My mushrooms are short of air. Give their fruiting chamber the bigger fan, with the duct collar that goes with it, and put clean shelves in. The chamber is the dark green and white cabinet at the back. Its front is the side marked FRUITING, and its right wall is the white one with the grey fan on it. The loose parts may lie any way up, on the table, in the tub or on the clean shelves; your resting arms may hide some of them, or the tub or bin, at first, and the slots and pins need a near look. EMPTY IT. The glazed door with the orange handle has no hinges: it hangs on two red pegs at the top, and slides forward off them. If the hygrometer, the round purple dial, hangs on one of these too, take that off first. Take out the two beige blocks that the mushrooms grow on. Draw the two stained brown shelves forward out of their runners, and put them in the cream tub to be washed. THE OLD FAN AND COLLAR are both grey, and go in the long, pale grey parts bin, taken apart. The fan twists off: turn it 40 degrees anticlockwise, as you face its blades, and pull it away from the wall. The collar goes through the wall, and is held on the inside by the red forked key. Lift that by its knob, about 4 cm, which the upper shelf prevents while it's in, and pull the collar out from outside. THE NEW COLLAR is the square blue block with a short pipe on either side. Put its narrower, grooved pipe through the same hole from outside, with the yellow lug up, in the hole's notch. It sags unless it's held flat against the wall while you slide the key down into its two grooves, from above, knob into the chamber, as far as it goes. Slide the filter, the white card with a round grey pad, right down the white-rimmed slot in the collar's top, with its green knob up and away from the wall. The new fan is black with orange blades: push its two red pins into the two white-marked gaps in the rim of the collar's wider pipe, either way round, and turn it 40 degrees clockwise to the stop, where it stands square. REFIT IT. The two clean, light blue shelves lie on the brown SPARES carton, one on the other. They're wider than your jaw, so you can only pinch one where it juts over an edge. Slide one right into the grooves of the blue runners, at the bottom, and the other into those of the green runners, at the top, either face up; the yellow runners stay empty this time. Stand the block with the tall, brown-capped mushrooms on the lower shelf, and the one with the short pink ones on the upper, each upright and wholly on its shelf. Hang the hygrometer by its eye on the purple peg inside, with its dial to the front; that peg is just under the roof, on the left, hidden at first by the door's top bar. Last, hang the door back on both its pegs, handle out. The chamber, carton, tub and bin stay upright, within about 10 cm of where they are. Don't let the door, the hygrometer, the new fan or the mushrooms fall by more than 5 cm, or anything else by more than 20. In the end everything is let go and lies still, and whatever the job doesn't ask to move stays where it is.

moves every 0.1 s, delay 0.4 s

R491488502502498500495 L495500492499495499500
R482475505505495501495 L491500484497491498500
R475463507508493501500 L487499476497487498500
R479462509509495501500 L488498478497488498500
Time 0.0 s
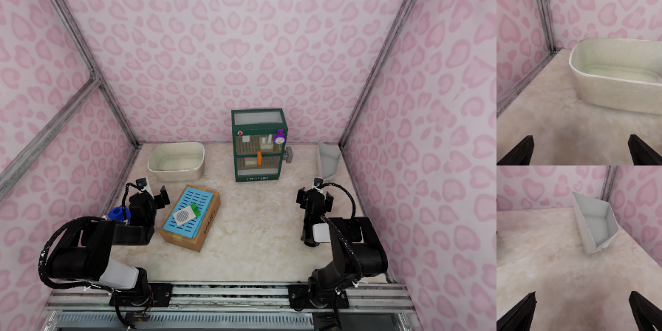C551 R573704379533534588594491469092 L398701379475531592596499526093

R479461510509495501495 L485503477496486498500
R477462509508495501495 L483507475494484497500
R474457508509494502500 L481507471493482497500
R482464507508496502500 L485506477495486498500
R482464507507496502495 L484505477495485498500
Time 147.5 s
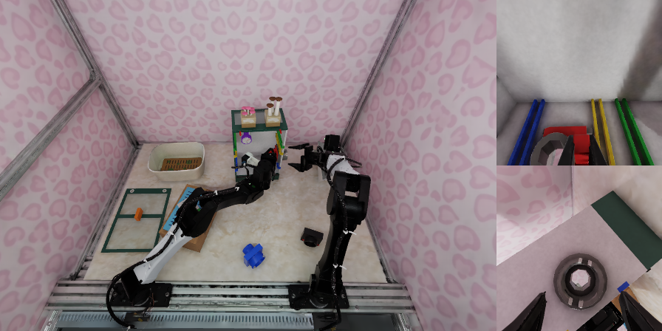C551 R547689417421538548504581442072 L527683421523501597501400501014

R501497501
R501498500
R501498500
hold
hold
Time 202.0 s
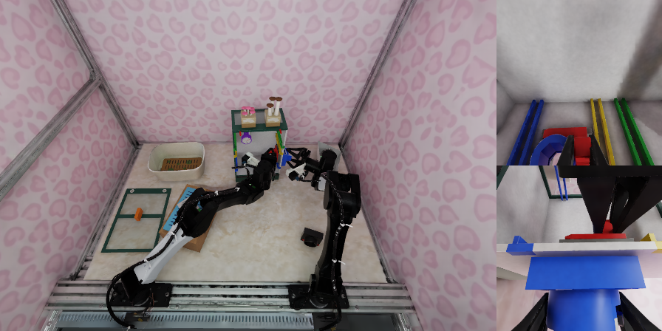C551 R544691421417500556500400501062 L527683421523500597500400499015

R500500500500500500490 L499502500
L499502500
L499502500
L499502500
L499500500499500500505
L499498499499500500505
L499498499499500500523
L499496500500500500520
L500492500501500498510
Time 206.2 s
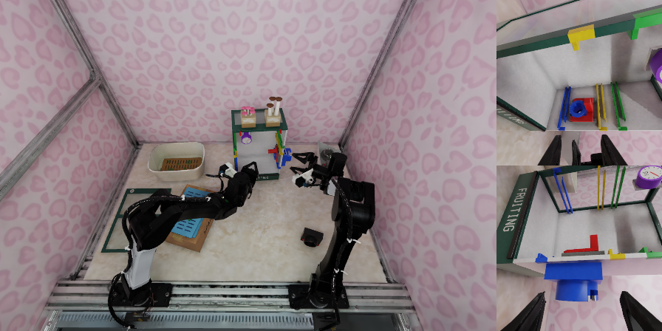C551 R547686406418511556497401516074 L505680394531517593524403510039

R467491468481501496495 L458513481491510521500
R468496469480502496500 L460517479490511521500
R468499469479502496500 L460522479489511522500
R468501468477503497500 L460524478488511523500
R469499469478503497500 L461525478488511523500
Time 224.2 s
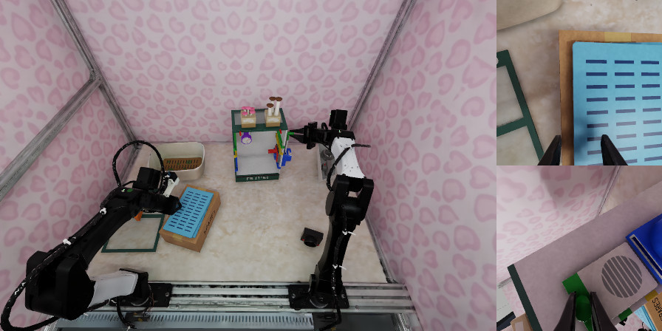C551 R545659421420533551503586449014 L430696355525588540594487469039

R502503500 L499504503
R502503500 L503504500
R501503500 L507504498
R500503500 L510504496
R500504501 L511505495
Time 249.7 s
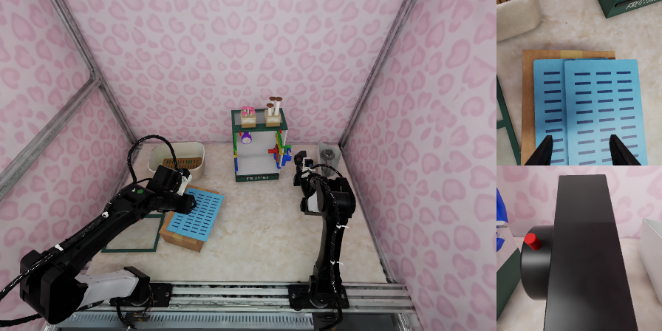C551 R564712420494514599600502506025 L445686353525586544595488470056

R490465505518499503490
R492465503517499503490
R493465502517499503490
R493465502517499503490
R493465502517498503490
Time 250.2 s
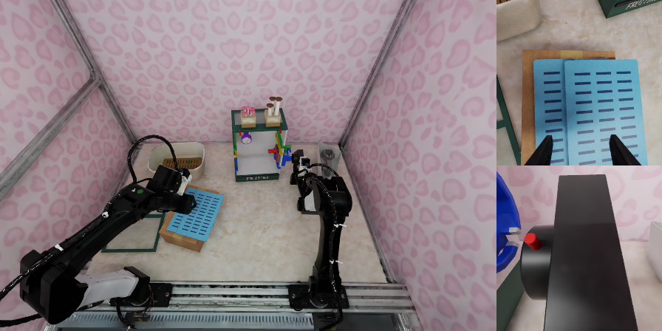C551 R561711422494512599600503506025 L445686353525586544595488470056

R492465502517498503490
R493466502517498502490
R495468501515499501490
R498471500514499501490
R500474500511500500490
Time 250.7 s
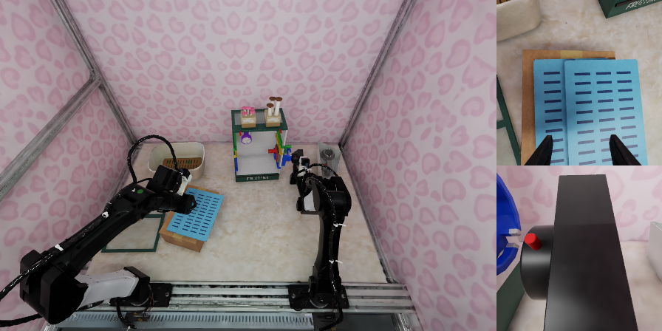C551 R561711422494511599600504505025 L445686353525586544595488470056

R500479500509500500490
R501485500507500500490
R501489500505500500490
R501493500503500500490
hold
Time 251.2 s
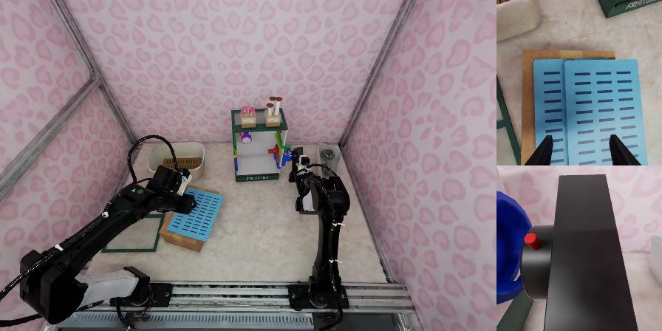C551 R559706422493502600600505507025 L445686353525586544595488470056

hold
R501502500
R500502500
R500502500
R500502500
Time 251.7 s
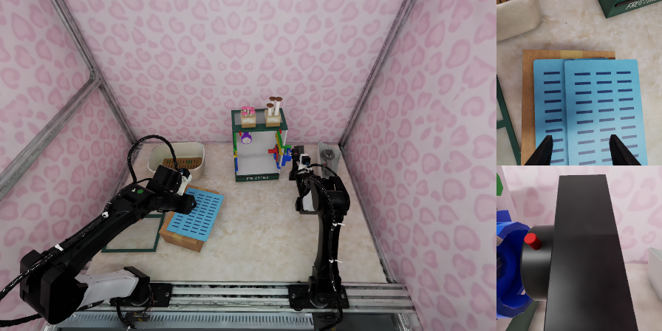C551 R559702423493496600600505507025 L445686353525586544595488470056

R501502500
R500502500
R500502500
R500502500
hold
R497502499
R494503498499499499490
R496503498
R496502499
R496503499
R496503498
R496503499
R496503498
R497502499
R499503499
R500502499
R501502499
R501502499
R501502499
R501502499
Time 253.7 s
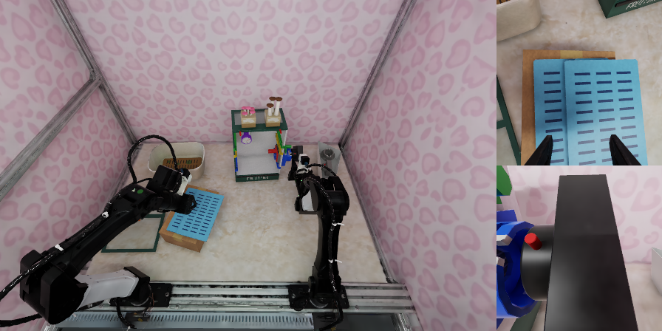C551 R558702423492496600600505508025 L445686353525586544595488470056

hold
hold
hold
hold
hold
R498499499
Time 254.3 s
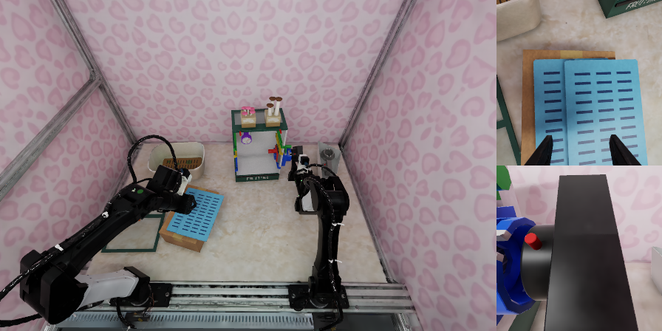C551 R558703422492497600600504508025 L445686353525586544595488470056

R496499499
R494499499
R492498499
R492498499500500499490
R493497499
R492497499
R489497499
R488496499
R485496499
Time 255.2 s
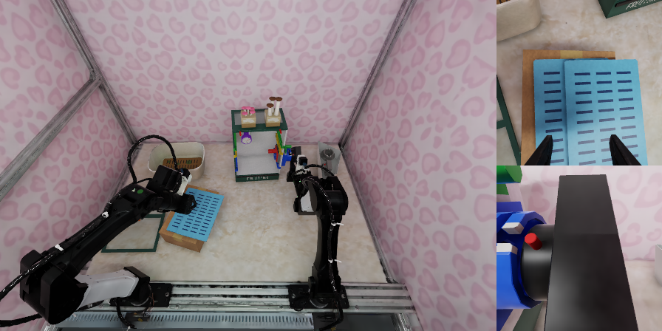C551 R556703422493498600600504508025 L445686353525586544595488470056

R483496498
R482495498501497500490
R482496498501496500490
R483496498500495500490
R483496498500495500490
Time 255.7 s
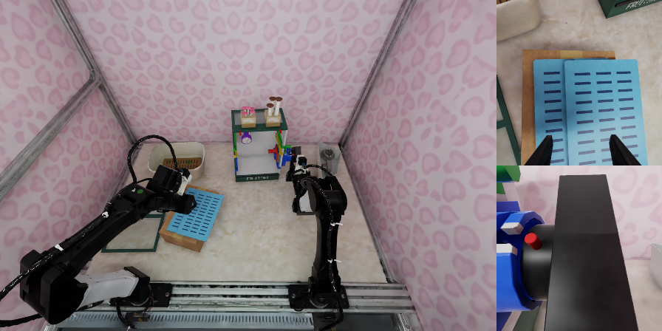C551 R556703422496498600600504504025 L445686353525586544595488470056

R483496498500495500490
R483496498500494500490
R484497498500494500490
R494497499500497500490
R499498500
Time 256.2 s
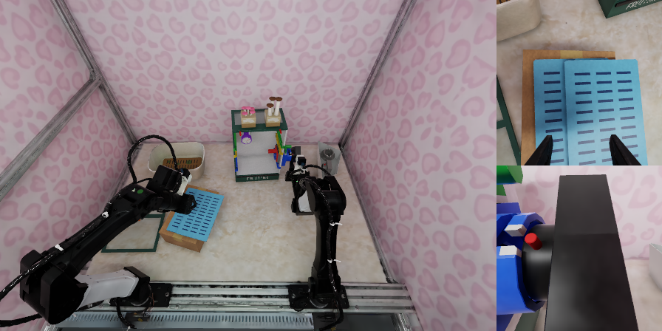C551 R556703422498497600600504502025 L445686353525586544595488470056

R499498500
R499497500
R499498500
R499498500
R499498500
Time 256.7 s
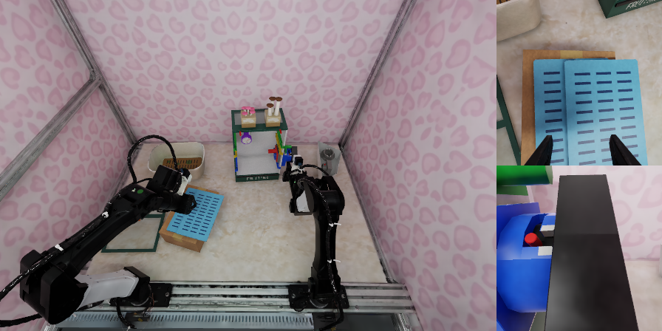C551 R552703422495498600600504506025 L445686353525586544595488470056

R499498500
R499498500
R499498500
R499498500
R499498500
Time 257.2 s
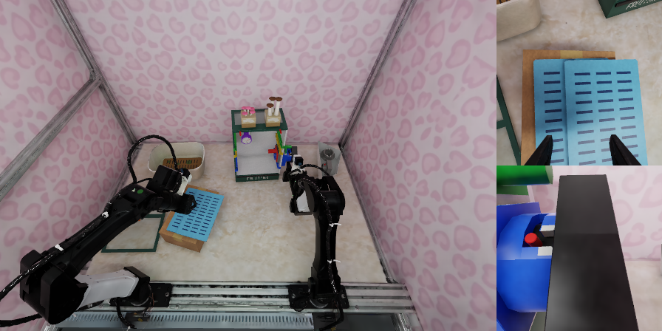C551 R552703422494498600600504506025 L445686353525586544595488470056

R499498500
R499498500
R499498500
R499498500
R499498500
R499498500
hold
R500500498495499499490
R501502496489499498490
R501502495484499498490
R501503495482499498490
R501499497483499498490
R501495499484499499490
R501494499484499499490
R501494499483500500490
R501493499483500499490
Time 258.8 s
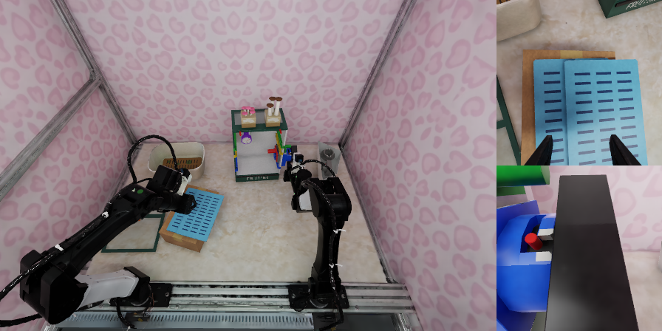C551 R552703420493512599600503507025 L445686353525586544595488470056

R501493498483500499490
R501493498483500499490
R501492498483500499490
R502493497484500499490
R502493497485500499490
